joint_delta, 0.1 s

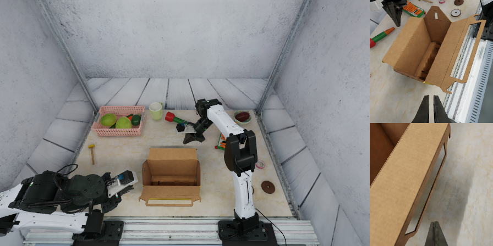R joints 19 123 114 -82 -42 -92, 351 -63 172, -24 62 -75, 93 36 -1, 0. L joints -85 42 65 -70 -21 -7, 78 128 291, 42 -60 -68, -89 -41 -19, 7. Camera -145 -56 875, 66 0 -75, 0 -100 1

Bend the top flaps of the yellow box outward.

L554505422693630509493
